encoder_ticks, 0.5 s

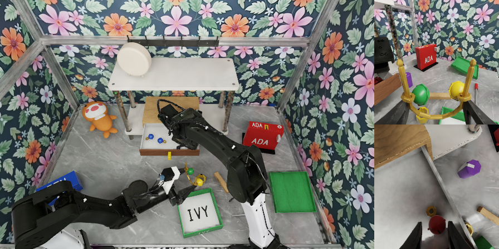R joints 41 120 113 -70 25 65, 393 -64 156, 41 -19 -89, -45 -89 -2, 34. L joints -58 90 24 66 3 0, 210 -55 187, 48 -88 -1, -88 -48 0, 68. Camera -130 -44 883, 64 -1 -76, 0 -100 1
2512,3417,3339,1246,2328,2790,34,1385,3067,2317,2798,2076,2043,68

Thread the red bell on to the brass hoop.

2512,3426,3327,1246,2326,2790,33,1385,3067,2317,2798,2076,2043,57
